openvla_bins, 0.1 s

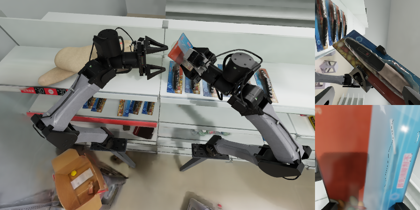R 104 -174 497, -65 -65 39, 57 -76 -31, 61. L 20 -165 497, 100 -5 8, 4 -53 -85, 91. Camera 842, 1 -51 -86

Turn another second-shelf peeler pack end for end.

128 128 128 102 102 144 57 128 128 128 128 128 128 255
